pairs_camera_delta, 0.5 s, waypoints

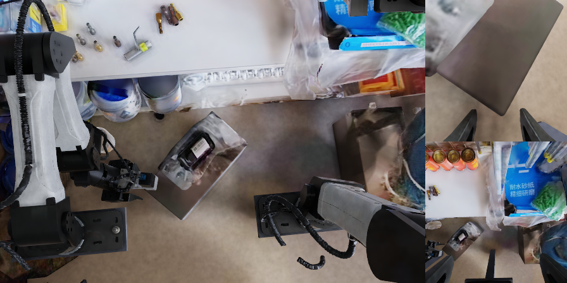R 220 -195 463, -8 -27 96, 100 -6 6, 94. L -190 121 936, 55 33 77, -11 94 -33, 48. Camera 1021, 4 -21 -98

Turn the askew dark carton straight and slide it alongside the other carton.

L: position x=+50 y=-4 z=+3 rotation rx=+0.1 ry=-0.4 rz=-0.2 grip=-1
